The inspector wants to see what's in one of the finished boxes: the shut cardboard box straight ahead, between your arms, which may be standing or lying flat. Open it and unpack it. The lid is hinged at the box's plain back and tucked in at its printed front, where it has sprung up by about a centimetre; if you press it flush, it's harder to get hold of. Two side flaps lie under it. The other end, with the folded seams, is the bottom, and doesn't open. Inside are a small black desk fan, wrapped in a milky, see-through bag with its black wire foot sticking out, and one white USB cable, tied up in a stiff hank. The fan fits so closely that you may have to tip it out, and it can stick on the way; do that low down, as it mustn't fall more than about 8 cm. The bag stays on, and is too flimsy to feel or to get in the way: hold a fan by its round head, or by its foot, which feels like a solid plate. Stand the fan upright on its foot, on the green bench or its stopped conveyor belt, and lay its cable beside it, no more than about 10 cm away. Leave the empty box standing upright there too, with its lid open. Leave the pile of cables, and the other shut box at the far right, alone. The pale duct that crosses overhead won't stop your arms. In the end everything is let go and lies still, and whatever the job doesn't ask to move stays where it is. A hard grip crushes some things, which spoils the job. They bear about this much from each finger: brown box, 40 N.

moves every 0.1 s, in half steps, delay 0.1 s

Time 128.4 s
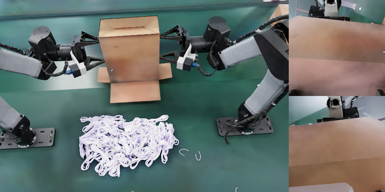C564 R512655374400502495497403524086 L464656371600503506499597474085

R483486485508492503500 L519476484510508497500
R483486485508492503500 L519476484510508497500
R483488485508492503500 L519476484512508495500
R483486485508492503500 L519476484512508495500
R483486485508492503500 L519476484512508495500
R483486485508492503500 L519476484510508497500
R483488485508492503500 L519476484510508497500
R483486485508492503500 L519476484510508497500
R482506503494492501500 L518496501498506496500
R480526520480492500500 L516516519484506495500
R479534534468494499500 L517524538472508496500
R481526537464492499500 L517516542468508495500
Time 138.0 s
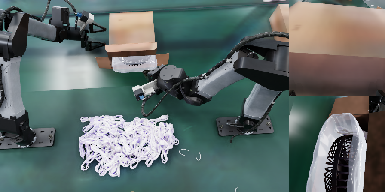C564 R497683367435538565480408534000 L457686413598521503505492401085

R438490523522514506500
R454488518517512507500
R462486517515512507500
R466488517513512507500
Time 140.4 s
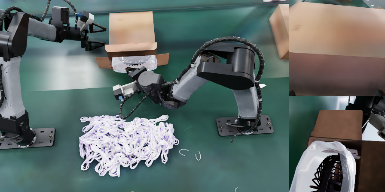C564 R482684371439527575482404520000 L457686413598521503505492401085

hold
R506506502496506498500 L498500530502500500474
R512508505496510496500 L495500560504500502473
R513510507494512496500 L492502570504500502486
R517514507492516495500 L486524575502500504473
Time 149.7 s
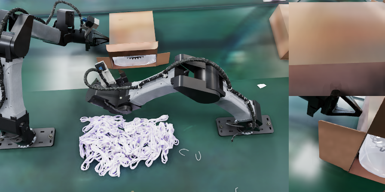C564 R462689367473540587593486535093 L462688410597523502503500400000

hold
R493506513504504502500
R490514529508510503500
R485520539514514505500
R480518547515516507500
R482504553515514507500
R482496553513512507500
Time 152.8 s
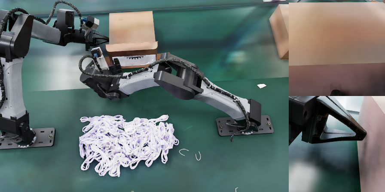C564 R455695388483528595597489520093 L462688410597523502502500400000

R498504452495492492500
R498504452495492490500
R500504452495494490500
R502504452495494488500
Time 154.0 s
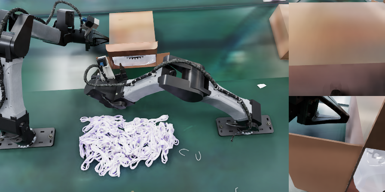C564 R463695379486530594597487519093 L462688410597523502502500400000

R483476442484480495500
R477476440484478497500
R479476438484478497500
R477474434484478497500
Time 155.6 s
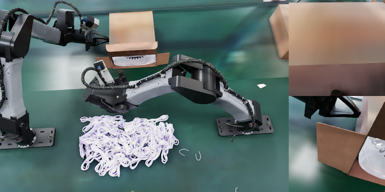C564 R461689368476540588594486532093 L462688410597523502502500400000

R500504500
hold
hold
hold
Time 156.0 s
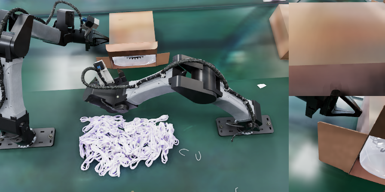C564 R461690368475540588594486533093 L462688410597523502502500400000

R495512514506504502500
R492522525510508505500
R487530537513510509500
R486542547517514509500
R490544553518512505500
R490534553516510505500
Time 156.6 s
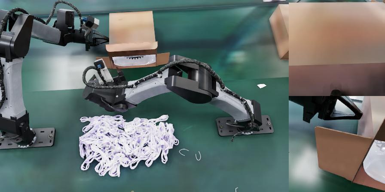C564 R460692372476536590595490529093 L462688410597523502502500400000

R490518553512506505500
R487508555509506507500
R488510553505504506500
R488518551
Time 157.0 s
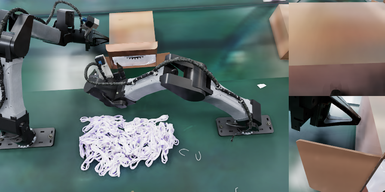C564 R459693379478532592596492526093 L462688410597523502502500400000

R488526547502498500500
R489530541
R487530537500494500500
R485530537500492500500
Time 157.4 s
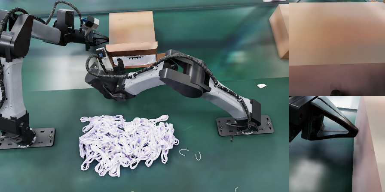C564 R459693387479531593597493525093 L462688410597523502502500400000

R483528537500492500500
R483526537502492500500
R486526527502494500500
R482524521502492500500
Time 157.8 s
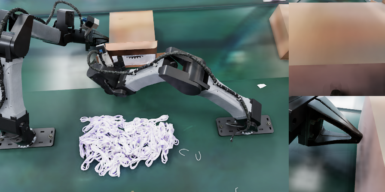C564 R457693392476531592596494528093 L462688410597523502502500400000

R479522512500492502500
R475522510500492502500
R473522506500492504500
R472524504500492504500
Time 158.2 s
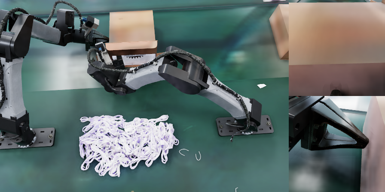C564 R456693393473532591595495530093 L462688410597523502502500400000

R470524504500490504500
R472524502500490504500
R474524500500490504500
R476524498500490504500
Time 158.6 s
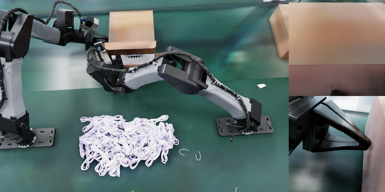C564 R455693393473531591595495530093 L461688410597523502503500400000

R476524500500490504500
R476524498500490504500
R476524498500492504500
R478522498498492504500
R482522495498492504500 L504500498
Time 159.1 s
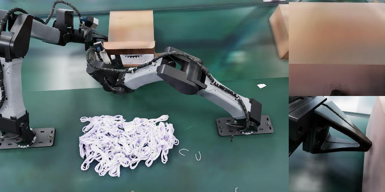C564 R454693394473529592595495530093 L461688410597523503503500400000

R489522493496492502500 L506500497
R489520493494492501500 L506500497
R491520493494492501500 L506500497
R491520493494492501500 L506500497
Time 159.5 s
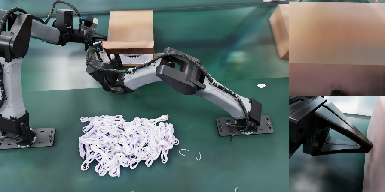C564 R453693395473528592595495530094 L461688411597523503504500400000

R491520491494492501500 L506500497
R491520491494492501500 L506500497
R491520493494492501500 L506500497
R491520493494492501500 L506500497
R491520493494492501500 L506500497
R491520491494492501500 L506500497
R491520483494492501500 L506500497
R492520473494492501500 L504500496
R493522465494492501500 L504500496
R493522457494492501500 L504500496
R494522447494494501500 L504500496
R495522439492494501500 L504500496
R496524431492492499500
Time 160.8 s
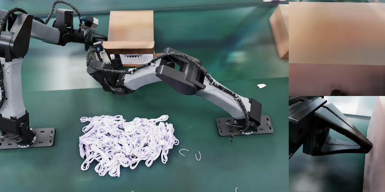C564 R454693395473527592595495529094 L461688410597523503503500400000

R494524421492492499500
R493522413492490497500
R489518409490488495500 L498500504
R489508409492488495500 L496500504
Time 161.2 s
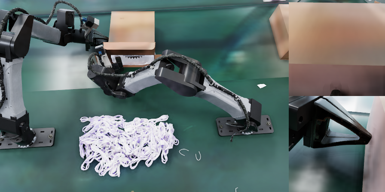C564 R455696391474527593596497528094 L462688410597522502502500400000

R495498415495490494500 L494500505
R522486428499492484500 L487502509
R536476427502490476500 L483502513
R546470428504490472500 L483502513
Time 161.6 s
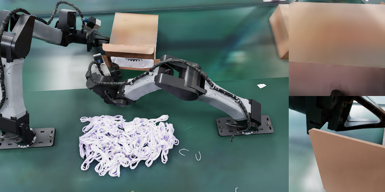C564 R453697382467529590594500534094 L464688408597522500500500400000

R544464433504490472500 L483502513
R532460426504486474500 L487502511
R514464427504484476500 L487502511
R510466425504484476500 L489502509
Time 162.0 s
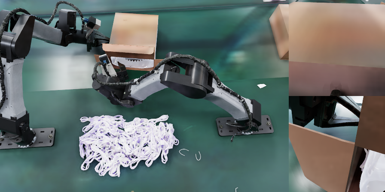C564 R459696379467532589593496536094 L463688408597522500500500400000

R515466435508488479500 L491502507
R540462477510502479500 L496502504
R552458502512510481500
R551456508513512483500
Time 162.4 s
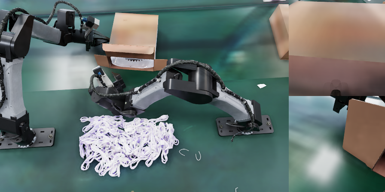C564 R455696366456536582587493550094 L462688409597522502502500400000

R554454506513512483500
R550452506513512485500
R545454510513514487500
R541454513513516489500
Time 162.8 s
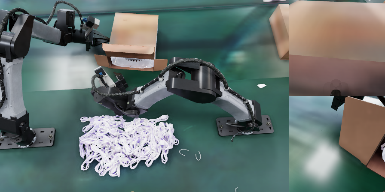C564 R457696365456537582585490551094 L462688410597523502502500400000

R539454513515516489500
R539454515515516489500
R539454515515516491500
R539454513515516491500
R537456515513516493500
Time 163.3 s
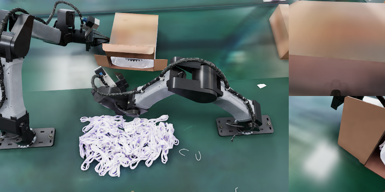C564 R458695365456538582585487551094 L462688410597523502502500400000

R529458514512516497500
R521470512510514499500
R517486509508512499500
R513500507506508499500
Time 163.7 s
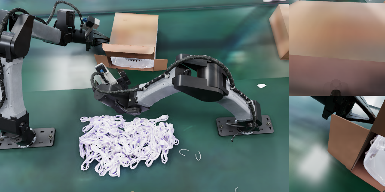C564 R461690366460535585587484547094 L462688410597523502502500400000

R508502503
R502504500
hold
R496502500
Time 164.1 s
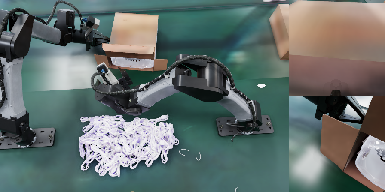C564 R463689367464534587588482544094 L462688410597523502502500400000

R496502500
R496502500
R496504500
R496504500
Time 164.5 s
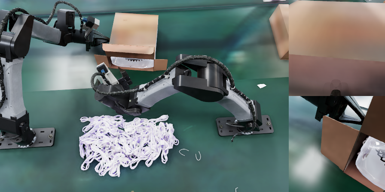C564 R463689367463534587588482544094 L462688409597523502502500400000

R498504500
R498504500
R498506500
R523492492496490502500 L496500500500500500514
R546476482496480504500 L494500498498500500507
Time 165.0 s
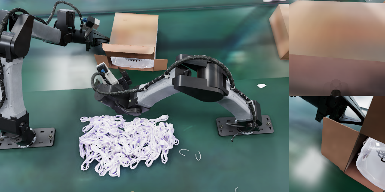C564 R463689367463533587588483544094 L462688409597523502502500400001

R560462475494476505500 L492500497
R550428474495472516494 L488498497
R540412473494470524494 L486496497
R540422473494468522500 L486496495
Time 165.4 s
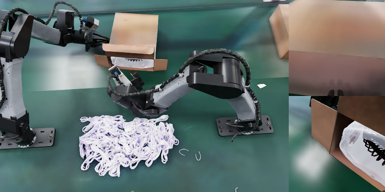C564 R475688363455537581583482554090 L461689409597523502503499400005

R546436476495466518500 L491494491500504500515
R554444482493466515500 L493492489502506500515
R555448488493468513500 L495488490502508498508
R557448493493468511500 L495486490502508498517
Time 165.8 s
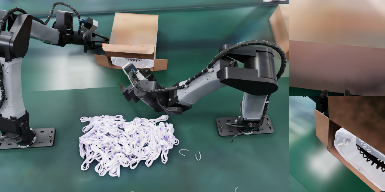C564 R486680359442537573575489565088 L460690409597524502503498400018

R557450493493464509500 L497482492502510498517
R559460493495464508500 L499480492504510498509
R561464493496464506500 L500476494504510496517
R563470489494460503500 L499476494504510496517
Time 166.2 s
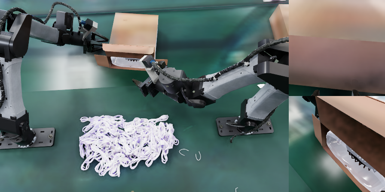C564 R499673360431536562565494576088 L459691407597526499500498400043

R561474487494462501500 L499476494504510496509
R565482491494460500500 L500474496504512496518
R565492493492456495500 L500476494502512496518
R563502493493456493500 L500478494502512496509
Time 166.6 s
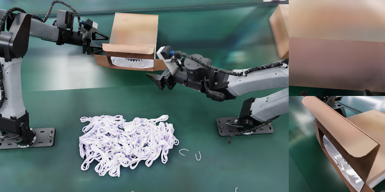C564 R510667363423533555557497582088 L459690407596526497497499400064

R552508504493456493500 L501484490500510496517
R541516515493454493500 L501488488498510496517
R532520521492456495500 L501488488498510496509
R520512528494456500500 L501488492498508496500
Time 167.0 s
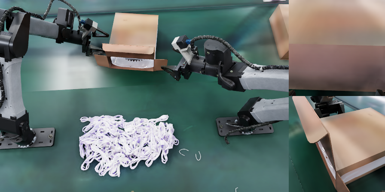C564 R521667371419537546548498587088 L459689406596527494494500400084

R509494537500456504500 L502490494498508496500
R505484543503460508500 L502492494496506496500
R508486549503462508500 L502492496497506494500
R510490547503460508500 L502494496497504494500
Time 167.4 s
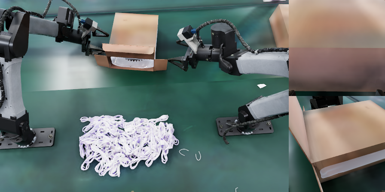C564 R526670383414538534536500593088 L459688406596527492492500400084

R510494545503464508500 L500496496496504496500
R499510540503464512500
R487530535501464514500
R484530525501470514500 L500504498
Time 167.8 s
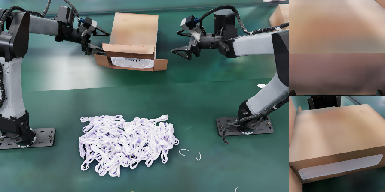C564 R528673392410536525527500596088 L459687405596525490490500400084

R476530522505474516500 L500504500
R468524519508476519500
R468520519510480519500
R467518515509482517500
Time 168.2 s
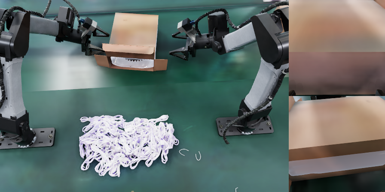C564 R525682397407533516518503598088 L459688405596524490490499401084

R467508511509484517500
R463502511507486515500
R467502507503488514500
R478496500501490510500
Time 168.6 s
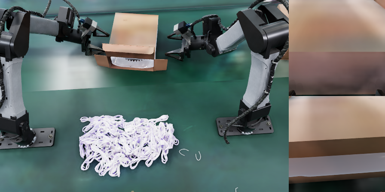C564 R521687400405529513514500599088 L459688405596524490490499401084

R480494498499490510500
R478492496499492508500
R476496496498492506500
R476500494496492506500
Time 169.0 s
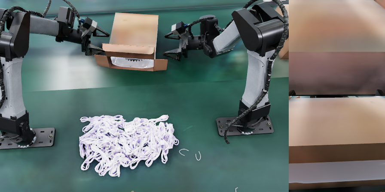C564 R519688401404526512512498599088 L459688405596524490490499401084

R478502498496494504500
R478502500496496504500
R484502501496496502500
R490500501
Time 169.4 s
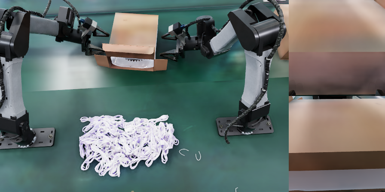C564 R516688400404525511511499599088 L459688405596524490490499401084

R494500501
R496502500
R496502500
R496502500
R498504498
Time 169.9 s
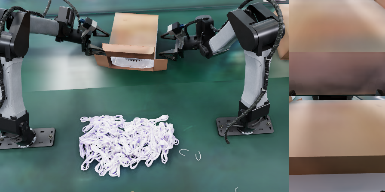C564 R515688401404525511511498599088 L459688405596524490490499401084

R498504496
R499504494
R499502494
R499500494
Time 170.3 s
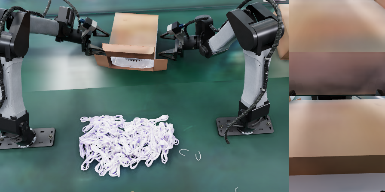C564 R515688401404525510511499599088 L459688405596524490490499401084

R500500496
hold
hold
hold
